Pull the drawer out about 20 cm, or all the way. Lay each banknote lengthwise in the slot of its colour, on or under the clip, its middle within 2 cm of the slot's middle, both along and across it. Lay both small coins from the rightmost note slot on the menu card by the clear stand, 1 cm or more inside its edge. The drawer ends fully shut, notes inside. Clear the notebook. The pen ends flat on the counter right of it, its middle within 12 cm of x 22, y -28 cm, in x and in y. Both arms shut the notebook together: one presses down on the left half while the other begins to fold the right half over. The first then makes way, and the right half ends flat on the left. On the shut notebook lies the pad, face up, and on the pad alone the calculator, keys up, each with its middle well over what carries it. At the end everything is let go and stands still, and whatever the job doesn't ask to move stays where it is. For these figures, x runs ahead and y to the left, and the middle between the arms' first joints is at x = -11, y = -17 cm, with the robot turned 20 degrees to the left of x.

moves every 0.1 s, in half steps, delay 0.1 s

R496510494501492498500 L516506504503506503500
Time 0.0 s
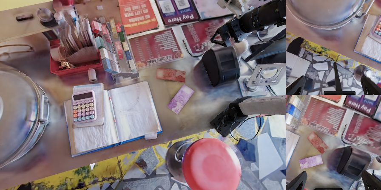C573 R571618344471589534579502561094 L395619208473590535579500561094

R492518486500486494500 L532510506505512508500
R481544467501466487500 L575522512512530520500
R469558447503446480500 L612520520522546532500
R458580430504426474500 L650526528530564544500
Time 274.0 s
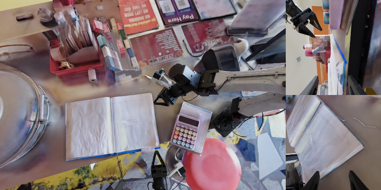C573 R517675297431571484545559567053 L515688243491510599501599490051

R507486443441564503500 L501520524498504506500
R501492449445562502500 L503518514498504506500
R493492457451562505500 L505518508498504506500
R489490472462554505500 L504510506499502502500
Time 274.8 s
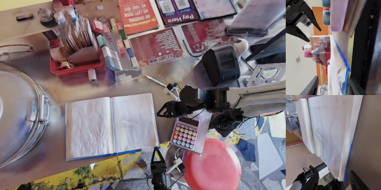C573 R521675281425565485563576512054 L515688246492511599502599490051

R492490510500512504500 L498460512502498477500
R493492508503508503500 L496454516503498471500
R493492506503506503500 L494454517503498469500
R494492504503504503500 L490456515503498471500
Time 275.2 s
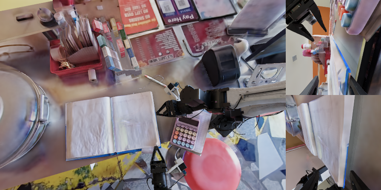C573 R520675282424564487563577508054 L515683247493511599511599490051

R494494504 L487458516503496471500
R489498502 L488468515502496477500
R484504498 L489476513501496481500
R472512495 L493486508501496487500
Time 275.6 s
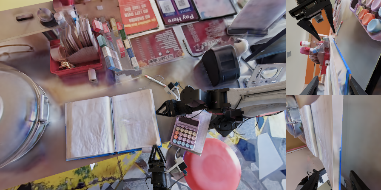C573 R519674282423563489562578508054 L514677249493511599523597491051

R460518493 L493490506501498492500
R445518494 L493492506502498494500
R434510494 L493492506
R435500496500500506500 L493490506
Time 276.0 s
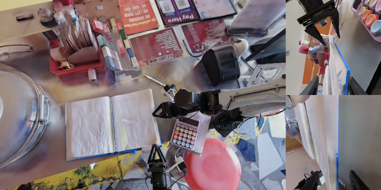C573 R515679281425565489565576508054 L514677249493512599526596490051

R443496497500500506500 L493490506
R460484499 L493490506502496494500
R473480498 L494490504502496494500
R484484498 L497492503
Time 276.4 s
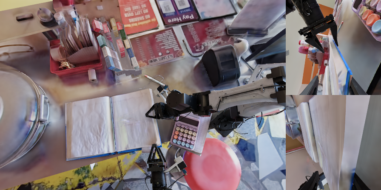C573 R508678281423563489563577508054 L514676249493512599526596490051

R488488498 L497496501
R490492498
R490492498
R490492498
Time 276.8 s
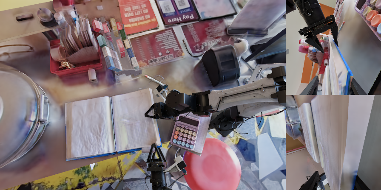C573 R507678281423563489563578508054 L514676250493511599528596491051

R490492498
R492492499
R492494499
R494494500
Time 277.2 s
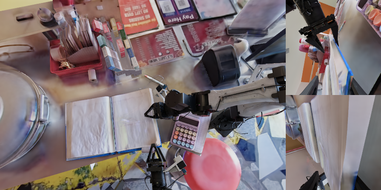C573 R507677281424564489564577508054 L513675250492511599529595492051

R494496498 L504502500
R494496498 L504502500
R494496498 L504502500
R494496498 L504502500
R494496498 L504502500
R496494500 L504502500
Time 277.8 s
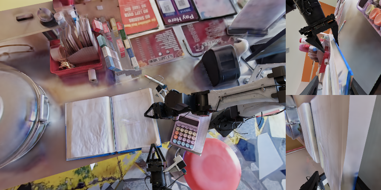C573 R507677281424564489564577508054 L513675249491511599529595492051

R496494500 L504502500
R496494500 L504502501
R496496500 L504502500
R497496501
R498496499
R498496499
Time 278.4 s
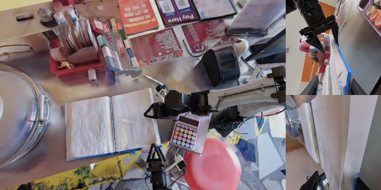C573 R507677281424564489563577508054 L513675250492511599529595492051

hold
hold
hold
hold
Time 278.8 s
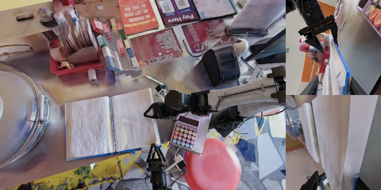C573 R506677281423563489563577508054 L513675250491511599528596492051

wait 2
L499502497
R500498500 L502504479
L503508460
R500496500 L500504427
R500494500 L494498399499496497500
R500496500 L442474417485482473487
R500496500 L395454451471466448487
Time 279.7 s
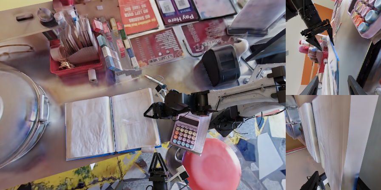C573 R506677281423563489563577508054 L516676238496513599528595489048

R500496500 L343446484457452428480
R500496500 L313468494444446423486
R500502500 L303510499432450426482
R500506500501500498500 L302526501427454422489
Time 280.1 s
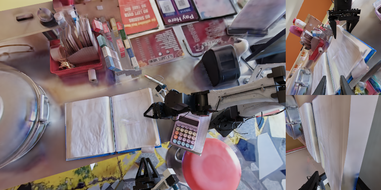C573 R506677281423563489563577508054 L499661238486529595564576486022

R500516500502500494500 L322544511429460423490
R500524500503500493500 L361566517435472430495
R500534500502500490500 L386586529437482435495
R502546501501500487500 L399582540444486433500
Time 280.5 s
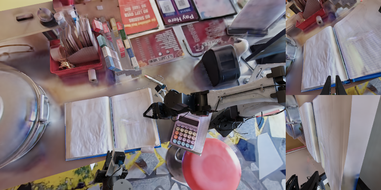C573 R506677280424564489563577508054 L465662244479560578591540493008

R504548501501502487500 L419572548454490435493
R504546501502502490500 L434568549462494438495
R502538501501502492500 L465574534474504456500
R502534501501502492500 L488578521484510470500
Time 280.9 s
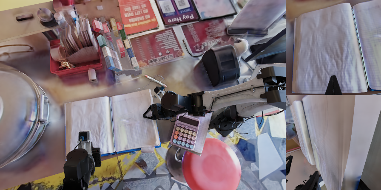C573 R506683280427567489567574509054 L445672252490579560599510505000

R502526501502502494500 L505572508491512484500
R502522501 L510566508497512490500
R502516501 L506560500500508496500
R502516501 L503554497500506500500
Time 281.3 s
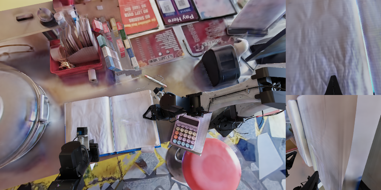C573 R506685280428568489568573509054 L445681254500583556600499502000

R503514503 L504542495
R503514503 L504536495
R503510503 L504528495
R503504503 L503526493
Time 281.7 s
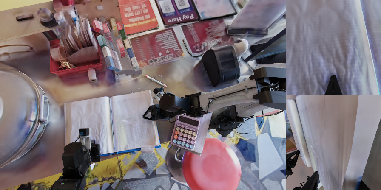C573 R506686280428569489568573509054 L445685254500582557600499501000

R501488503 L501526492
R499476502499502502500 L500526489495504502500
R497454501499502504500 L500526489493504502500
R496432500500502506500 L501526487493504502500
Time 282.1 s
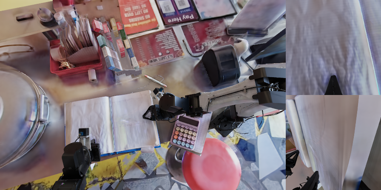C573 R506686280429569489569572509054 L445685254500581558600499501000

R489414500500502506500 L501524487493504502500
R483408500 L502524484491502501500
R479410498498502499500 L503524482492502499500
R483418500499502491500 L502522484492500499500
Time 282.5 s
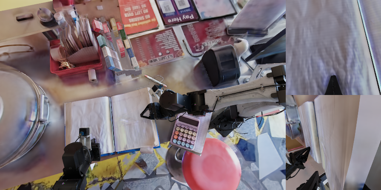C573 R502673280425565489564576510054 L445685255500580559600500500000

R488434498499502480500 L500522483490500498500
R493446497499502474500 L503522482490500498500
R493460497502502468500 L503522482490500498500
R491476496502504462500 L503522482490500498500
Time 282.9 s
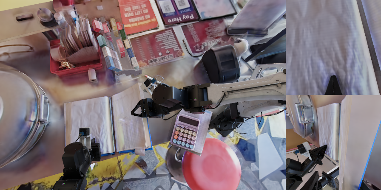C573 R493654279423562489562578510054 L445685255500580560600500500000

R489494496501504458500 L501522481490500498500
R486500497502504456500 L501522481490500498500
R486504497501504458500 L503520482490500498500
R484504496501504460500 L503520480488500498500
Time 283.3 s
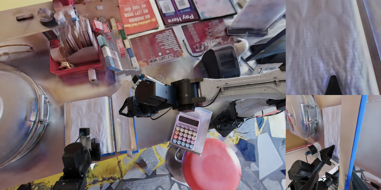C573 R483644277428568490567573511054 L445685255500580560600500500000

R486512497500504461500 L503500480488500498500
R486518497501504464500 L502480477488500498500
R494528498500504466500 L507446471490500498514
R503534499500504466500 L510412468496502500506
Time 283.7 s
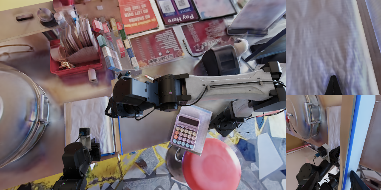C573 R473637276431572490571569512054 L445685254501581558600500500001

R518540503502504468500 L529390453514504503523
R526544504501504470500 L548374448534506507518
R535546505500504472500 L562380429546506509537
R535546505499504474500 L559398414547502512525
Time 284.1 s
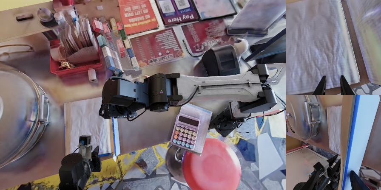C573 R469636275434574491574567512054 L451672245503578562600501493031

R533544504500504477500 L556408421548498510538
R533544504500504477500 L556410434548494510525
R531544503500504478500 L562420457545490507518
R528540505500504478500 L566432474543484506506
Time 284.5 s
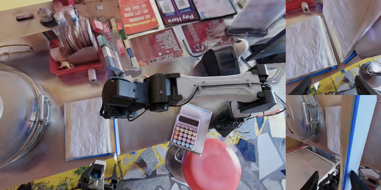C573 R470637275436576491575565512054 L467661231508563578598509483075

R523534502500502483500 L560442493539480504508
R518528503501502487500 L555444506539478500505
R510514502500500494500 L534442517536476495500
R506506502 L522436521535478488500
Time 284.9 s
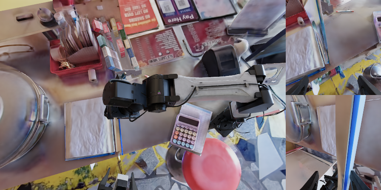C573 R473641276441581492580559511054 L481660226506555584596521479084

R502504501 L507428522531480482500
L501434520524482482500
L498442516520486482500
R497496501 L501446515517488483500
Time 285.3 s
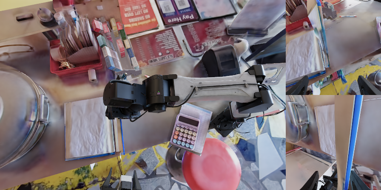C573 R474642276443582492581558511054 L482658227501549587596523486084

R497494501 L503446514517490485500
R497494501 L504448512517492485500
R497494501 L505454510514494486500
R497494501 L502466507511496489500
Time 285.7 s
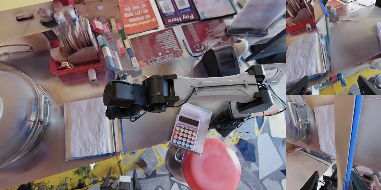C573 R474643276443582492581558511054 L482655229500545589597520489084

R497492501 L501478503507498494500
R498492499 L500490500
R498492499
R498492499
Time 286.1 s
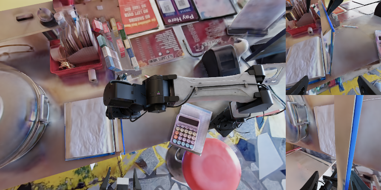C573 R474643276443582492581558511054 L482651229500541591598517492084

R498492499
R498494499
R498494499
R500494500
R500494500
R501494498 L500504500
R501496498
R501496498 L500504500
R500496500
R500496500
R500496500
R500496500
R500496500 L500504506
L499504513
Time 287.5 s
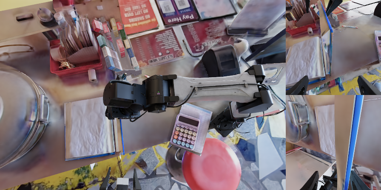C573 R473642276442581492581558511054 L483651229501541591598516491084

R501496498 L497502529
R501496498 L495502545
L496500565
L501494575
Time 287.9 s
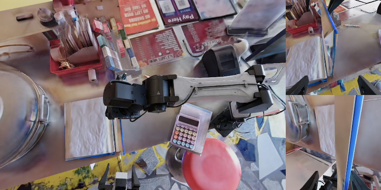C573 R473642276442581492581558511054 L480653233499543590598518493084

L506486584504506495500
L508482585505506493500
L511480566507508494491
L512482547506508496491
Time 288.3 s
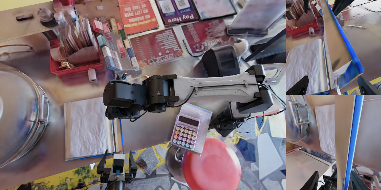C573 R473642276442581492581558511054 L478654245497545589598518494082

L511486526506508496482
L509488516505504498487
L505490510503502497482
L501492509503502497489
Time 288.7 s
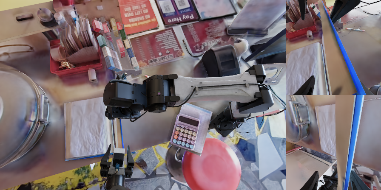C573 R473642276442581491580558511054 L479652249500543590598517491061

L501492509503500497494
L502492507
L502492507
L502492507
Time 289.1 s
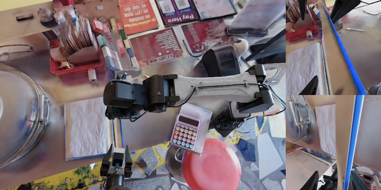C573 R473642276442581491580558511054 L479652249501544590598517491052

L502492507
L502494505
L502496505
L500498504
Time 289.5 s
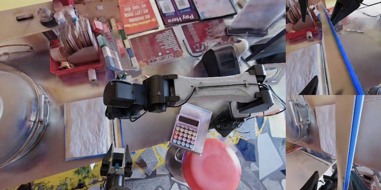C573 R473642276442581491580558511054 L479652249501542591598516491052

hold
hold
hold
hold
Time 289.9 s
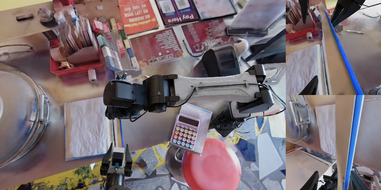C573 R473642276442581491580558511054 L479651250501542591598516492052

hold
R504494501
R506488502
R514470503
R523452502
R533430504
R542420503
R567434520501496492500
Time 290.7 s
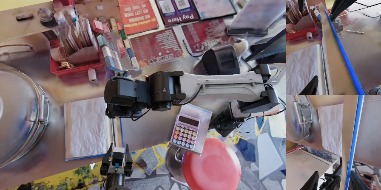C573 R475635276441580491579560511054 L479651250501542591598516491052

R591458537501492486500
R626494562504484474500 L494500498499498497500
R648518579507478466500 L488500498498496493500
R659540581506474462500 L470498495498492482500
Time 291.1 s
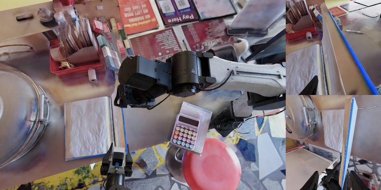C573 R487623283441580491579560513054 L479652250502542591598516491052

R659550577506472462500 L452496492501486470500
R650560573504472463500 L435496485500480457500
R639564573502474467500 L427504478499476448500
R627572575500478472500 L428514476496476438500
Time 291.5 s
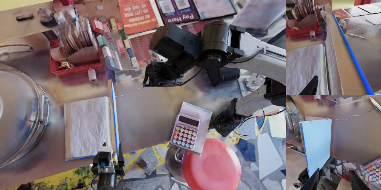C573 R510626300452587492585548520054 L471649250500540592600502499052

R620576577499480474500 L428524474494476433500
R614578576498482478500 L433536474493476429500
R608574576498482482500 L437544474493476424500
R595568565498484484500 L440556472494476422500
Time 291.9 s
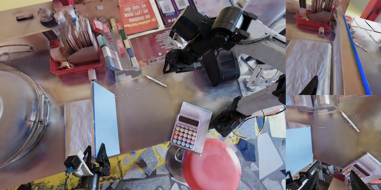C573 R528636316461592493589539522054 L457649249497539592594471516052

R583560556497484486500 L441558475497476419500
R558544533495484490500 L447562477499476418500
R541536516495484492500 L452562481504478418500
R525528497492486493500 L463562486508480419500
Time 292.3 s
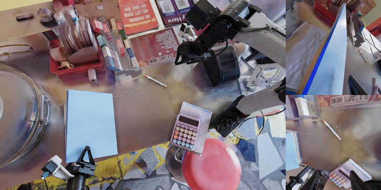C573 R540642328466594495590535525054 L442659245494544590572440534052

R515524489490490492500 L469564490510480418500
R510522485490492494500 L481560493511480423500
R510520485488496493500 L489550496513480428500
R510520485488496493500 L496532500515484439500
